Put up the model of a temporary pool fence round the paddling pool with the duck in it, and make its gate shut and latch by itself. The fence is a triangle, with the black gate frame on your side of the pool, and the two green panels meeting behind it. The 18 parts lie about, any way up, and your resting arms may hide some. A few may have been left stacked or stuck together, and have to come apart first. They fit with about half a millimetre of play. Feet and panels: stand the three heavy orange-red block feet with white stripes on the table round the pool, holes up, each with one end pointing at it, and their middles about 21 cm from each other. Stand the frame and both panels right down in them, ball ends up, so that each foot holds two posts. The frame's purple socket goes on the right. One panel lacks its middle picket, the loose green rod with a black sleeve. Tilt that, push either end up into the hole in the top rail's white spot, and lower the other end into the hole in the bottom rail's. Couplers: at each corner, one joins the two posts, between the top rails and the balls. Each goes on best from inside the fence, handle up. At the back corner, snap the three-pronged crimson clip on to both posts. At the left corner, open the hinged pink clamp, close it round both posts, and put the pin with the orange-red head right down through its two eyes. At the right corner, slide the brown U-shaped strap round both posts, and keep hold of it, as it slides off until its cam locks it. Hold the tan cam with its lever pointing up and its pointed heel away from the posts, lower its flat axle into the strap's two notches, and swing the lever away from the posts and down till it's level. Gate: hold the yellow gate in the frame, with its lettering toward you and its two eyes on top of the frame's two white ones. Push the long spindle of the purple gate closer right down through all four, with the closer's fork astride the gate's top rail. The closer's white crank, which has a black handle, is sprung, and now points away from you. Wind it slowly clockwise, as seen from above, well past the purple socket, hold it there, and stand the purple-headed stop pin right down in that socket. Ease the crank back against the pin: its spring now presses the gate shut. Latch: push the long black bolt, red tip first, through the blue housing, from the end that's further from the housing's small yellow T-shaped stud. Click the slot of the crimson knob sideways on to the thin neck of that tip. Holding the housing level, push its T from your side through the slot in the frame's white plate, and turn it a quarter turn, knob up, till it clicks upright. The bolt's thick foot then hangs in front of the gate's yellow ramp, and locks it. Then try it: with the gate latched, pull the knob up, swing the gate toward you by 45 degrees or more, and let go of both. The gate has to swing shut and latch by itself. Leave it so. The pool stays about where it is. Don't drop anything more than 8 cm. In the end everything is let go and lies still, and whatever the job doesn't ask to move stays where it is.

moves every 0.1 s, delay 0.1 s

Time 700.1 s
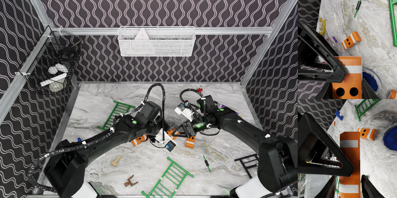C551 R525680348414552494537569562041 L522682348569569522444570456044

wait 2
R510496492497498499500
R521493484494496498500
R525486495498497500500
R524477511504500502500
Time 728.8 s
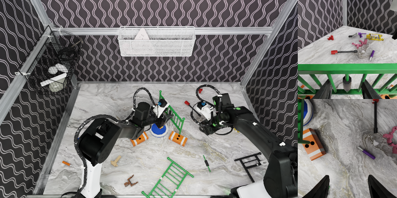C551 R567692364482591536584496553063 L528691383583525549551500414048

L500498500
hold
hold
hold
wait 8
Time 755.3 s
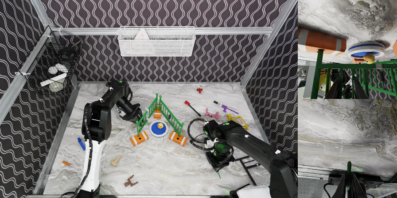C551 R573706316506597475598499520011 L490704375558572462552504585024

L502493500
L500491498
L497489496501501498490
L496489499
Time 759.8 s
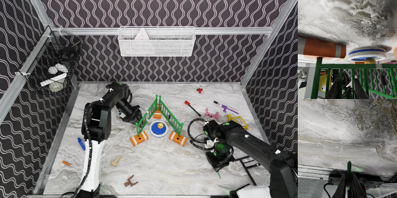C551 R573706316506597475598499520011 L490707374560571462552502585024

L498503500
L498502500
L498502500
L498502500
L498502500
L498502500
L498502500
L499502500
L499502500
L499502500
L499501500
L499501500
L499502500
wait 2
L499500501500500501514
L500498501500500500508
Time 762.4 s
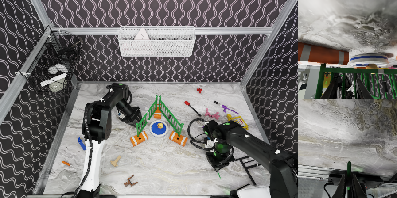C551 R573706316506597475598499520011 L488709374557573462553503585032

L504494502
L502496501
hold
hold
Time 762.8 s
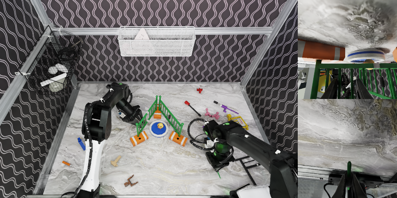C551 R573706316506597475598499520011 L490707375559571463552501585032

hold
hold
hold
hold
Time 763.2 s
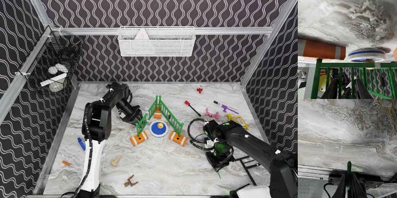C551 R573706316506597475598499520011 L490707375559571462552502585032

hold
R479497532515494509490 L492496499500502501500
R458493565530488518490 L485490498499504502500
R443479582540484523490 L478486507509508504500
R436466585543481525490 L472485516518512506500
R434453575542480524490 L470472523533517506500
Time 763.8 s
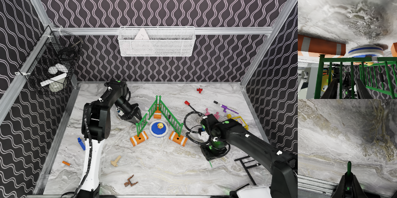C551 R562702333492600504594507532011 L486703377557573464556498583032

R435444569541480523490 L471455528546521506500
R435435561540480523490 L472437509550521505500
R435426556541480523490 L473423491552520503500
R436416548542481523490 L475442463537516503500
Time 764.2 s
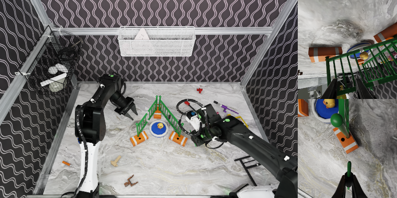C551 R547689349472591532587509549011 L480692380551583480568474569032

R437408543543481523490 L478468449524512503500
R437391540548482525490 L485493466513507503500
R438377539553484527490 L491503489508504503500
R441389535550487527490 L495501508509503502500
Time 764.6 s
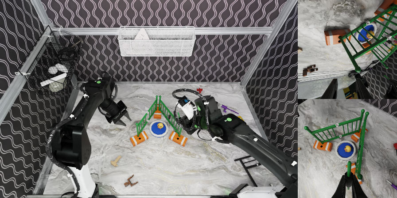C551 R528663362446562557574502567011 L474680363550586491575463555032

R445404531545491526490 L495500510509502502500
R456462532530496518490 L495500508507501502500
R464515535517500511490 L495500508507501502500
R478561531505503503490 L496500506506500502500
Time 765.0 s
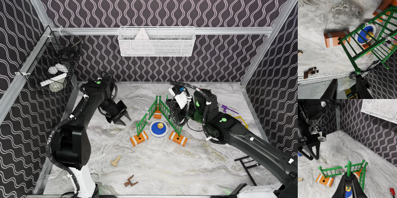C551 R515650371434532567569493572011 L474681365549587493576461553032

R489581524498505499490 L497499503504500501500
R491559517500504501490 L498497501503500501500
R488534515505503505490 L499495500
R483516515508502507490 L500495499
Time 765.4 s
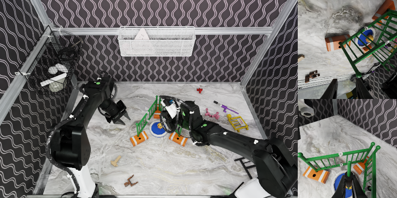C551 R513680375439545565571495570011 L473681366548588496576460551032

R480513514508501507490 L500497499
R479519512506501506490
R481525511504501504490
R479523513504501504490
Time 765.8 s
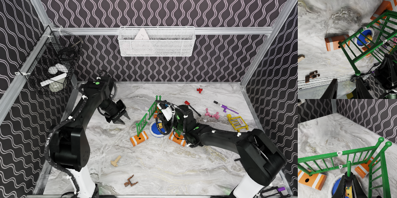C551 R509687378439543566571495570011 L473680366548588497576460551032

R475518514505501505490
R473514515506501506490
R473511516507500506490
R481511512505501505490
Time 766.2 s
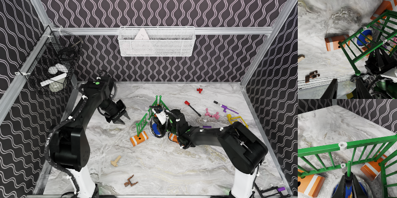C551 R504700380439546565571495570011 L473680366548588497576460551032

R487513508504501504490
R490504505504501504490
R491496505505500504490
R491490505505500505490
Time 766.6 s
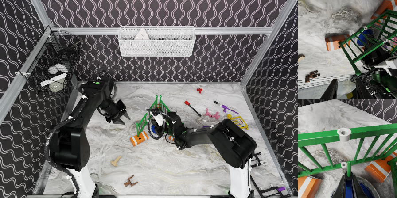C551 R502707381440548564571495570011 L473680365548588497576460551032

R491489505506500505490
R491489505505500505490
R492489505505500505490
R493491504505500504490
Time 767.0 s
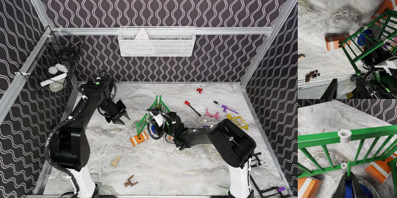C551 R501706382439546565571495570011 L473680365548588496576460551032

R495493503504500503490
R497495502502500502490
R499497502
hold
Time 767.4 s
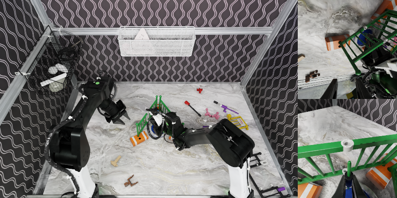C551 R500704382438542566571495570011 L473680365548588497576460551032

hold
R501502499
R501502499
R501502499
R501502499
R501502499
R501502499
R501502499
R501502499
R499502501
R497502502500500501490
R495502503
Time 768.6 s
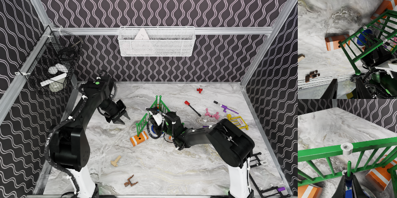C551 R500704383438542566571495570011 L473680365548588497576460551032

R493501504
R492498504
R491496504
R493497502
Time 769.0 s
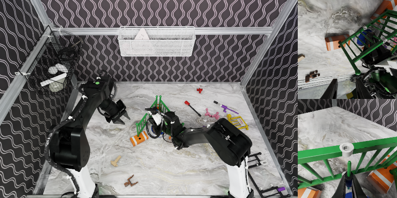C551 R499705384438542566571496570011 L473680365548588497576460551032

R496499501
R498500500
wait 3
R498500500
R498499501
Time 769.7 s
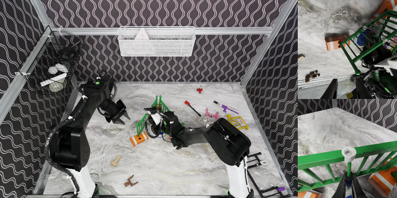C551 R498705384438541566571495570011 L473680365548588497576460551032

R498498501
R499498501
hold
hold
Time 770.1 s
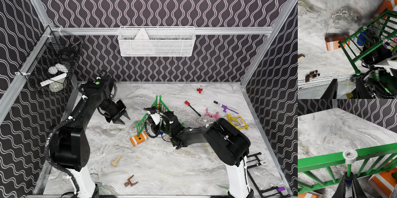C551 R497704384437541567571495570011 L473680365548588497576460551032

hold
R500499500
R500498500
R499496500
R499495500501500501490
R501494502
R503493504500501501490
R500491501
R498490498500500501490
R501489501
R503487504500501500490
R501484502501500501490
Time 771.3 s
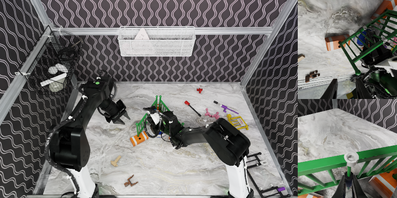C551 R497704384438541566572496570011 L473680365548588497576460551032

R498482498
R501482500
R503481503
R504480505
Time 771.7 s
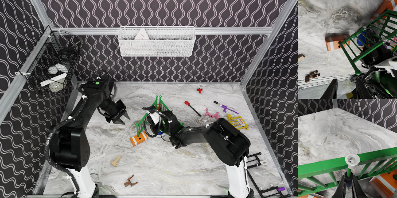C551 R496704384438542566572496570011 L473680365548588497576460551032

R502480503
R499482499
R499483498
R502483501
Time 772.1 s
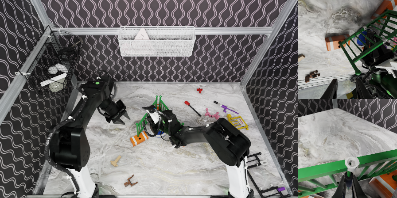C551 R496703385438542566572496570011 L473680365548588497576460551032

R504483502502500502490
R503483502502500502490
R503483502
R503482502502500502490
R503482502502500502490
R503483502
R502483501503500502490
R501488501
R501495501
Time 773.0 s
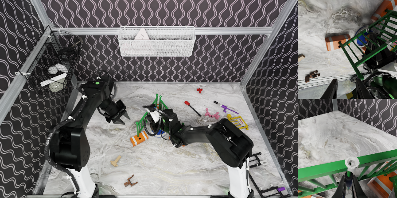C551 R496699385437540567572496570011 L473680365548588497576460551032

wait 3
R501502500
R501503500
R501505499
R501508499
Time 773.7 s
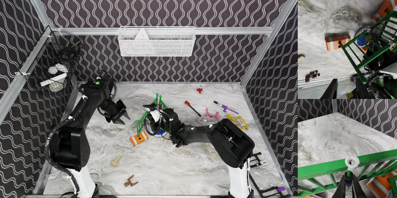C551 R496698385437539567572496569011 L473680365548588497576460551032

R501510498
R501512498
R502515498498500499490
R502518498
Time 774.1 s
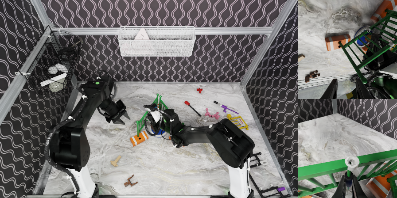C551 R497698385437538568572496569011 L473680365548588497576460551032

R502517498
R501517498
R500517498498500498490
R500517499
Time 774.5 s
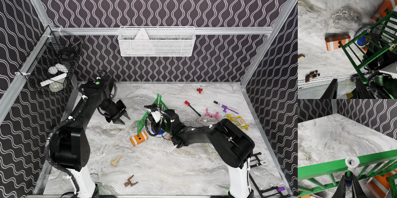C551 R497699385437538568572496569011 L473680365548588497576460551032

R500517498497499498490
R500517498497499498490
R501516498497500498490
R501511498
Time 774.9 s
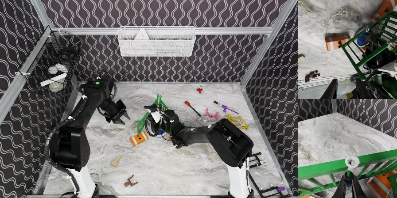C551 R497701385437539568572496569011 L473680365548588497576460551032

R500506499
R500503499
R500503499
R500503500
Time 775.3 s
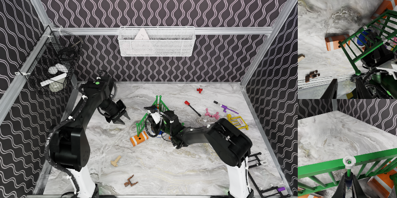C551 R497702384437539567572496570011 L473680365548588497576460551032

R501503500
R501502500
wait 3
R500502499
R499503499500500500490
R499505500
R500507500
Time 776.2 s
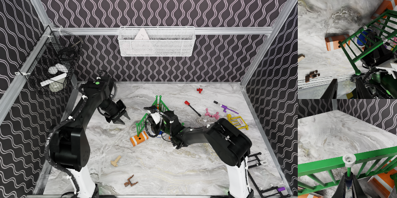C551 R497703384437540567572496570011 L473680365548588497576460551032

R500508500
R500507499
R500504499
hold
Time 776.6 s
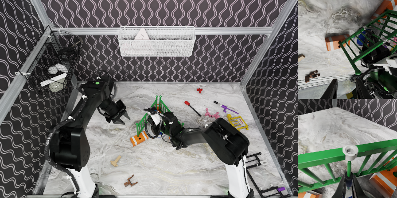C551 R497707384438541566572496570011 L473680365548588497576460551032

R500497501
R500497501
hold
hold
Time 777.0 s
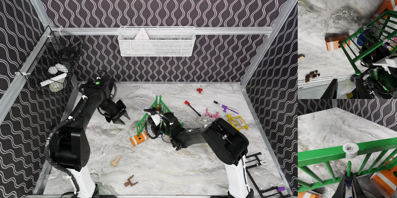C551 R497706384437540567572496570011 L473680365548588497576460551032

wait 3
R500500500
R499500499500500499490
R499498499
R498496499
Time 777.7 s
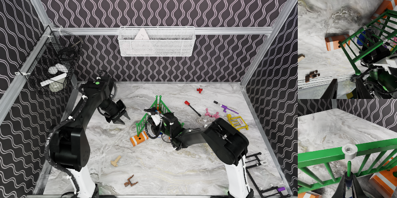C551 R497706384437540567572496569011 L473680365548588497576460551032

R499495501
R501494503
R498492500
R495490497
R496487499
R500484504
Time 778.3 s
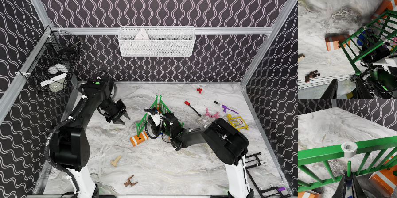C551 R498706384438541567572496569011 L473680365548588497576460551032

R497482501
R493479498
R494476500
R497475504
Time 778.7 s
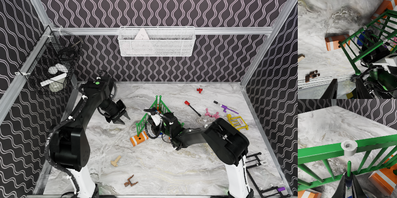C551 R498707384438542567572496569011 L473680365548588497576460551032

R497475506503500502490
R495476504503499502490
R493478500503498502490
R493478500503498502490
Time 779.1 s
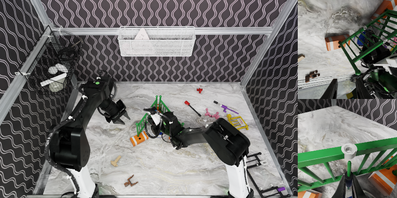C551 R498706384439542567572496569011 L473680365548588497576460551032

R495478502503499502490
R497478503503499502490
R496478503503499502490
R496478503503499502490
R496478503503499502490
R496478503503499502490
R496478503503499502490
R496480503503499502490
R497486502
R499495500
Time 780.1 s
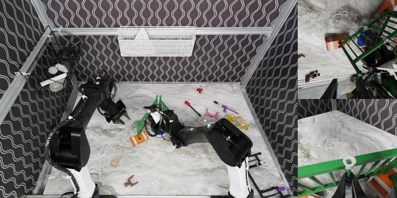C551 R497700385437539567572496569011 L473680365548588497576460551032

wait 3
R500499500500500501490
R499497501500500502490
R498496499
R496496497
R497494499
R499493501500500503490
R498493500500500503490
R497493499500500503490
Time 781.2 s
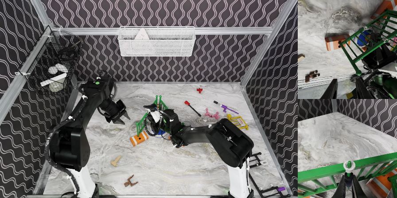C551 R497700385437539567572496569011 L473680365548588497576460551032

R497494499
R497495500
R497496500
R498496500
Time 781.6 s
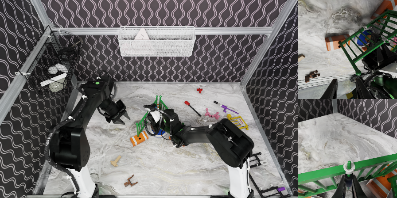C551 R497699385437539567572496569011 L473680365548588497576460551032

R497496500
R497496500
R498496500
R498496500
R498497500
R499497500
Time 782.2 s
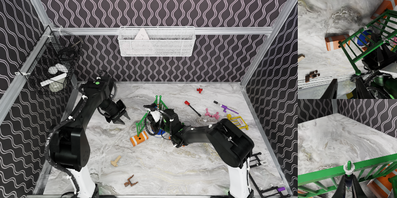C551 R496699385437538567572498569011 L473680365548588497576460551032

R499497500
R499498500
hold
hold
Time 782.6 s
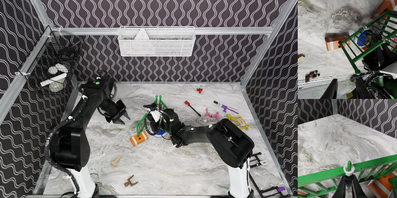C551 R496698385436538567572498569011 L473680365548588497576460551032

hold
hold
hold
hold
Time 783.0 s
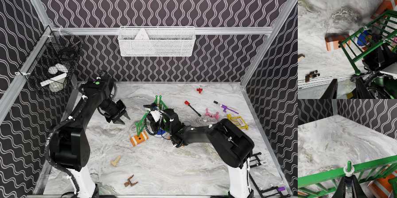C551 R496698385436537567572498569011 L473680365548588497576460551032

hold
R500499500502500501490
R499497501503500503490
R500498501503500504490
R501503501502500503490
R502505501502500503490
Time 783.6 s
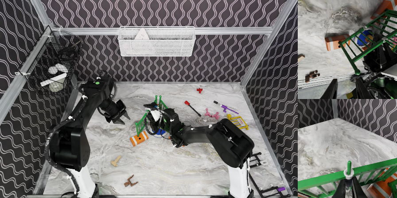C551 R495696385435534568572498569011 L473680365548588497576460551032

R502506501502501504490
R502507501503500504490
R502509501503500504490
R502515500501500503490
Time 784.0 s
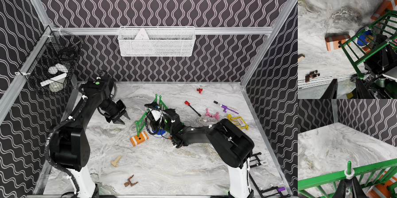C551 R495692386434527570572498569011 L473680365548588497576460551032

R503520499499500502490
R504523499
R505525498
R505525498
